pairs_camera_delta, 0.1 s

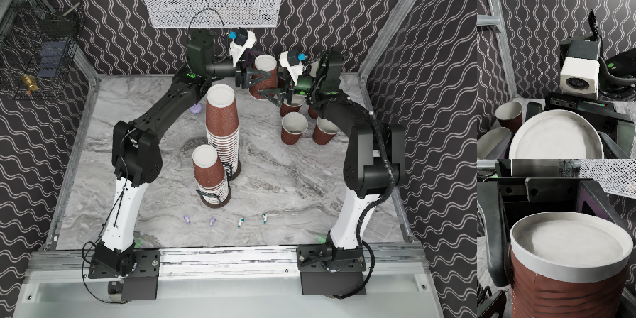R 81 -235 758, -97 -18 19, 25 -87 43, 89. L 76 -265 714, 100 -5 7, 7 89 -45, 66. Camera 830, 0 -43 -90

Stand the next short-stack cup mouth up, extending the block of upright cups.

R: position x=+40 y=+13 z=-9 rotation rx=+6.3 ry=+2.4 rz=-1.6 grip=+1 | L: position x=-15 y=+2 z=-5 rotation rx=-4.1 ry=+1.0 rz=+0.5 grip=-3
